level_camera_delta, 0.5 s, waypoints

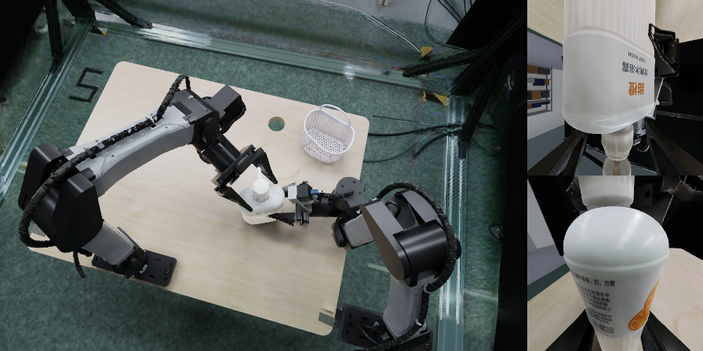R 16 741 181, -100 4 2, 2 2 100, 48. L -7 633 178, 68 43 -60, 66 2 75, 76. Camera 833, 0 95 32, 100 0 0

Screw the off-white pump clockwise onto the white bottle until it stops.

R500500500500500500459 L500495501533518521501
